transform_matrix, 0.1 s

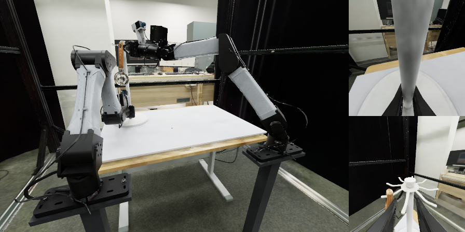R 493 170 394, 70 71 11, 71 -70 -1, 39. L 526 191 68, 94 -31 -17, -31 -95 0, 19. Camera -326 180 341, 89 -27 -36, -30 -96 0
right matrix: -0.070 0.713 0.698 0.493 -0.091 -0.701 0.707 0.170 0.993 -0.015 0.114 0.394; gripper: 0.039
left matrix: 0.163 -0.310 0.936 0.526 -0.057 -0.951 -0.305 0.191 0.985 -0.003 -0.173 0.068; gripper: 0.019

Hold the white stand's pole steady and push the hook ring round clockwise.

right matrix: -0.100 0.655 0.749 0.476 -0.094 -0.755 0.649 0.177 0.991 -0.006 0.137 0.409; gripper: 0.040
left gripper: 0.000
